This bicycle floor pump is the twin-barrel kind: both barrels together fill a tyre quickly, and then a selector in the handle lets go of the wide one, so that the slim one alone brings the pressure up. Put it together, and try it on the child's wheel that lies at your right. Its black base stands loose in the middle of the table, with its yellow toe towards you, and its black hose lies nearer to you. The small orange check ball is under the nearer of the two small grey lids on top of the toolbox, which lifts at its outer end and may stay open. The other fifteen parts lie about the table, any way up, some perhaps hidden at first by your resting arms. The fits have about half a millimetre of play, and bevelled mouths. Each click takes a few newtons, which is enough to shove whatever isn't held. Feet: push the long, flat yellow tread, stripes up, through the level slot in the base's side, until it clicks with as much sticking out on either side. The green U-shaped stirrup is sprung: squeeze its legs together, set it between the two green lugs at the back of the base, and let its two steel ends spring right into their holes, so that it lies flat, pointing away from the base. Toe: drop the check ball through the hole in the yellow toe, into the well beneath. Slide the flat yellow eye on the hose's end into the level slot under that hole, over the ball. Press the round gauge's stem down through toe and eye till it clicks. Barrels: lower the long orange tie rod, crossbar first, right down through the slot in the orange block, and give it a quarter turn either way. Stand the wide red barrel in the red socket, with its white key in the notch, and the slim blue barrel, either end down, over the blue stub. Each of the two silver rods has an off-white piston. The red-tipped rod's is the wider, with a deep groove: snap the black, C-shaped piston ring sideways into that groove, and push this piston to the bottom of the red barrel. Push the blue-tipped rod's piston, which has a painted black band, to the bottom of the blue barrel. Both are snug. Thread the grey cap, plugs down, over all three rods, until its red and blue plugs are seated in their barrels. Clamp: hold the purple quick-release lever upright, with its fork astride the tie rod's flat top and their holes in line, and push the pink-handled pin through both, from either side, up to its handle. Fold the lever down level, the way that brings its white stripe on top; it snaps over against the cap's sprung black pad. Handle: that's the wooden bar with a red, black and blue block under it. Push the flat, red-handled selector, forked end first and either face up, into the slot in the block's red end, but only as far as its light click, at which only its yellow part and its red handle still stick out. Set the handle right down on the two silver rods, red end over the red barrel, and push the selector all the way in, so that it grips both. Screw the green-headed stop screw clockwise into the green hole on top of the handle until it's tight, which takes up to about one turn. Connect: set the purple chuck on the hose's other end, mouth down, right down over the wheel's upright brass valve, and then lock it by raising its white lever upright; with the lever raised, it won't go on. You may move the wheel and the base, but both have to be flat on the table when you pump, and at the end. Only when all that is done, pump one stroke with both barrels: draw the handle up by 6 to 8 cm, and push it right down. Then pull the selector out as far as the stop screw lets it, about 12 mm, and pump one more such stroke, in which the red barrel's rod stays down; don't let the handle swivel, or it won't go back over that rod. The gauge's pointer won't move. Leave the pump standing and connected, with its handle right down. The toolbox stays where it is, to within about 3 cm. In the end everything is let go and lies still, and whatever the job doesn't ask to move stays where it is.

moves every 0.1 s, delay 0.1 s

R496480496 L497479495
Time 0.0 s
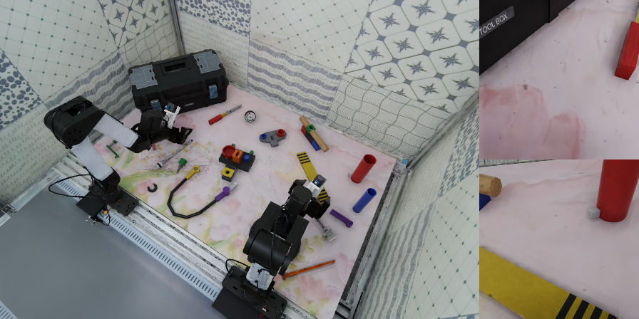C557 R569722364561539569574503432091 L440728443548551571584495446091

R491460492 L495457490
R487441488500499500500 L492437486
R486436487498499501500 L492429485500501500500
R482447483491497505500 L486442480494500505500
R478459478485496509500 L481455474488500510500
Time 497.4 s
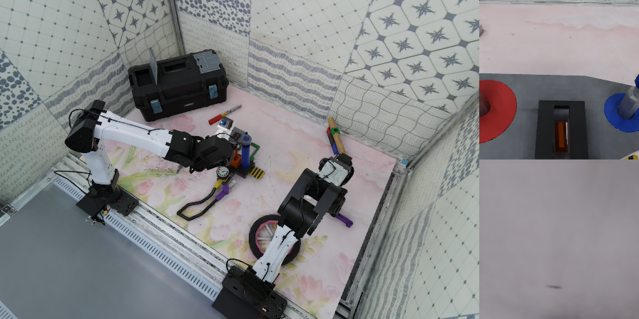C557 R586740349531592477561500579012 L494695396548551571584498445030

L500520500497502501490
L500520499497502502490
L499520499496502502490
L499517499496502502490
L499517499496502502490
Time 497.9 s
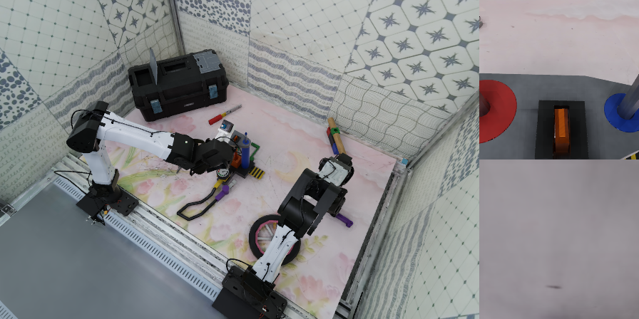C557 R586740349531592477561500579012 L493699396547553571583500445030

L498518499496502502490
L498519499496502502490
L497520499496503503490
L496522498496503504490
L496523498496503505490
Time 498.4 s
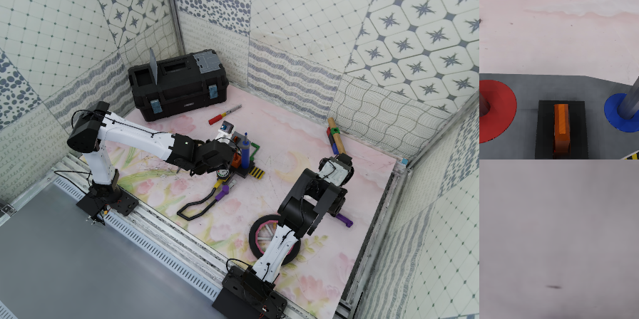C557 R586740349531592477561500579012 L493700396547552571583499445030

L495523497496503506490
L495523497496503506490
L495523497496503506490
L495523497496503506490
L495523497496503506490
L495523497496503506490
L495522497496503506490
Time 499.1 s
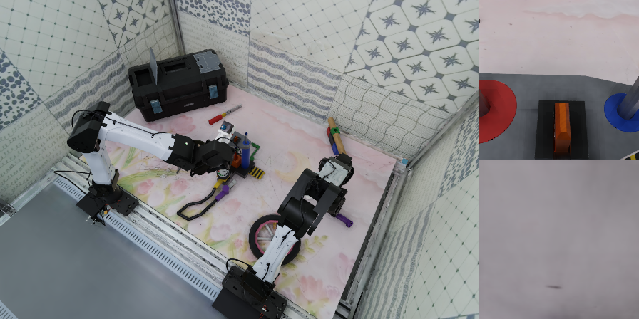C557 R586740349531592477561500579012 L494701397548552571584498445030

L494521496496503507490
L494519496496503508490
L494520496496503508490
L497510499499501504490
L500500501501499499490
L500500501501500500520
L500501501500500500520
L500501501500500500518
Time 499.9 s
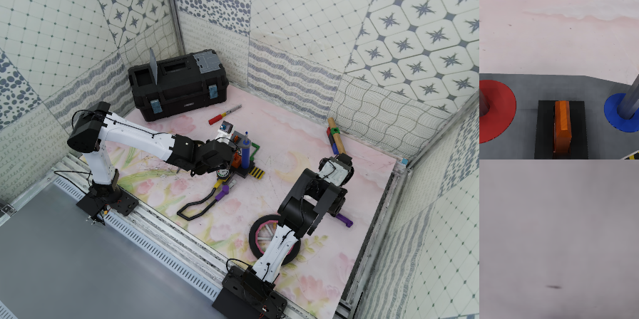C557 R586740349531592477561500579012 L494702397548552570583498445048

L501496501
L501492502501499497500
L501491502501499497500
L501491502501499497500
L502491502501499496500
L502491502501499496500
L502490503501498496500
L502489503501498496500
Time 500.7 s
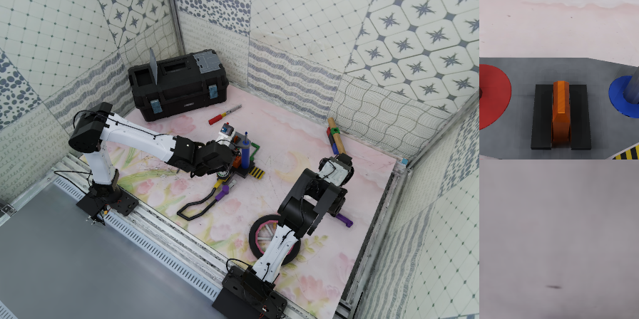C557 R586740349531592477561500579012 L493704396547554570583500444048

L503489503501498496500
L503489503501498496500
L503489503501498496500
L503488503501498495500
L503487503501498495500
L503487503501498495500
L503487503501498495500
L503487503501498495500
L503487502501498495500
L503487503501498495500
L503488502501499495500
L503488502501499495500
L503488502501498495500
L502488502501498496500
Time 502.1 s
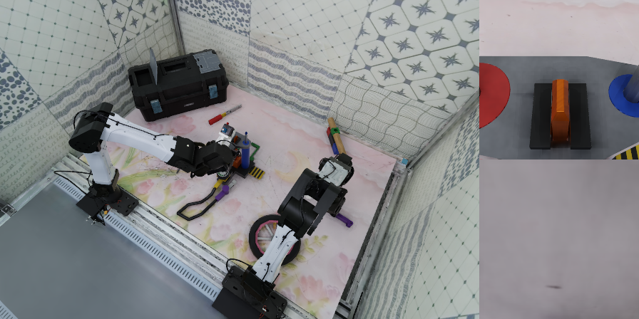C557 R586740349531592477561500579012 L493704396547554570583500444048

L502488502501498496500
L502488502501499496500
L502488502501499496500
L502488502501499496500
L502489502501498496500
L502489503501498496500
R499485500 L496483493501499496500
R500470500 L490477484501499496500
R500465500 L488475482501499496500
R502459503 L476472483500495496500
R502457503502500498490 L465472489500490497500
R502462502503500498490 L466477495500490498500
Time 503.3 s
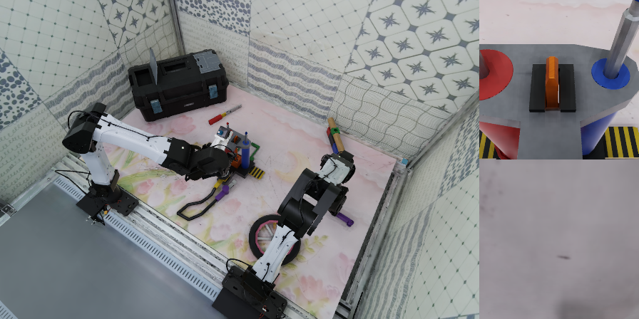C557 R585734348528592474561503579012 L489699390547553570583499445048

R494462506505500501490 L461483505500487498500
R485462510507499504490 L456491513500484499500
R479459514509499506490 L450496518500481499500
R473457517512500508490 L447503520501480500500
R467458520513499510490 L445510520501480501500
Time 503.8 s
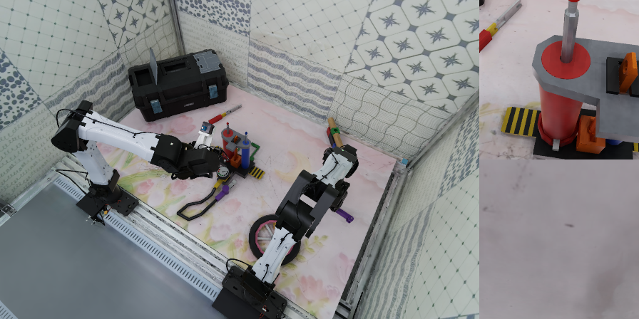C557 R581726350522595479560504580012 L476696392537554576591496459048

R463460521513500512490 L444514521501480502500
R473467516510500509490 L458508515501485501500
R472468515510501509490 L460508514502485500486
R470466515511501510490 L459510515502485500486
R465461518513501512490 L451515518502483501491
